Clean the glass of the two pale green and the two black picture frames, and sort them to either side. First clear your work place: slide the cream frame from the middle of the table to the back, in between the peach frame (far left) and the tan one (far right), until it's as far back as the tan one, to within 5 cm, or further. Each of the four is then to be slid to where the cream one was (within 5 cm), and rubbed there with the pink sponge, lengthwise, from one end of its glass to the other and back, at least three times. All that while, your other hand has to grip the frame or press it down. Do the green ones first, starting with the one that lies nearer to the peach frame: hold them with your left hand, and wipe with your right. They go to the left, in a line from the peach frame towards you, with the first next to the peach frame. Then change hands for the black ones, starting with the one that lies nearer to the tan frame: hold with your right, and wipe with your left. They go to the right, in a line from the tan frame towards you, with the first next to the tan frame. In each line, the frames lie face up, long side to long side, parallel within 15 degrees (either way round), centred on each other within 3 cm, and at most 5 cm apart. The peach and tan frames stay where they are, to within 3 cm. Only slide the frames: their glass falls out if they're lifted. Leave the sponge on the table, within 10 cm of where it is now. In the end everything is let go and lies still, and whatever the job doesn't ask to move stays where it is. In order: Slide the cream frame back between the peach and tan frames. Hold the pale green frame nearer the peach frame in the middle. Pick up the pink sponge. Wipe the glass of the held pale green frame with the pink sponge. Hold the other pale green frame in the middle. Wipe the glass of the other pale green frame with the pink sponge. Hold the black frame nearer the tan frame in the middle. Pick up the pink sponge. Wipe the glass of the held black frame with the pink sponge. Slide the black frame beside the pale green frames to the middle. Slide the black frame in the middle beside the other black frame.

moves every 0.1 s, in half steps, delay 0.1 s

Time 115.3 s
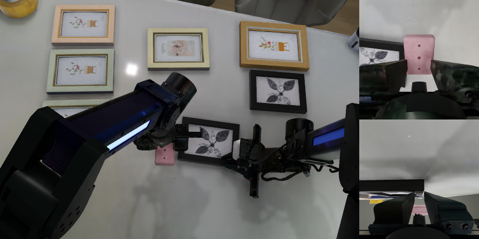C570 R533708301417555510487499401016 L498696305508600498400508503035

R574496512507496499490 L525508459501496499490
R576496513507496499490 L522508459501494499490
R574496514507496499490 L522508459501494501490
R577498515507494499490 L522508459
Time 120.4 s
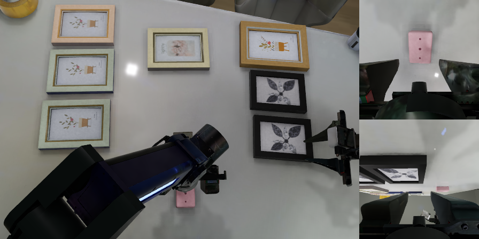C570 R579696305418556507491500400041 L509696283508600499400508498066

R498470491 L501432499
R499472490 L501432499
R499472490 L501432499
R498470491 L501434499
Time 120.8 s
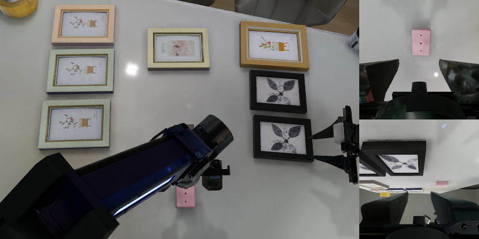C570 R579690305418556507491500400041 L509684283508600499400508498066

R499484490 L501458499
R501498492 L501482499
R499506490 L501496499
R499508490
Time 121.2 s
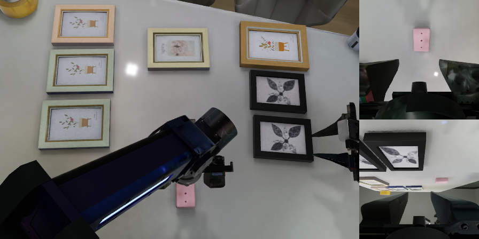C570 R579686305418556507491500400041 L509678283507600499400507498066

R501508492 L503496500
R501508492 L503496500
R499506493
R499506496
R500504497
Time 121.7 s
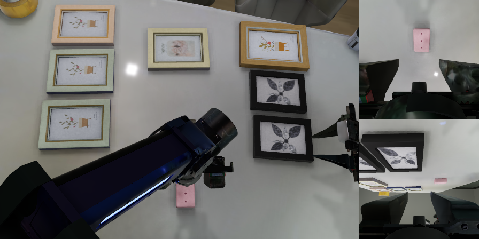C570 R579686305418557506492499400041 L509678283507600499400507498066

hold
hold
hold
hold
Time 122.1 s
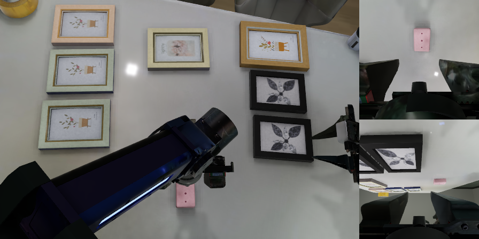C570 R579687304418557505493499400041 L509678283508600499400508498066

hold
hold
hold
hold
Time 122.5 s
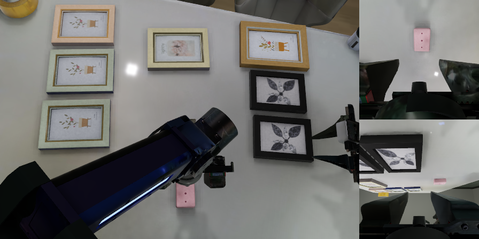C570 R579687304418557505493499400041 L509678283508600499400508498066

hold
hold
hold
hold
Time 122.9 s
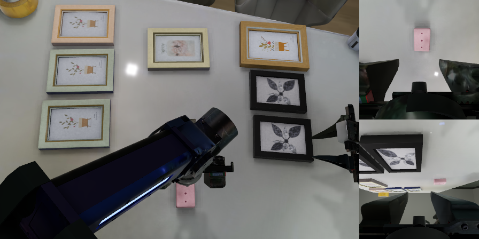C570 R579687304418557505493499400041 L509678283508600499400508498066

hold
hold
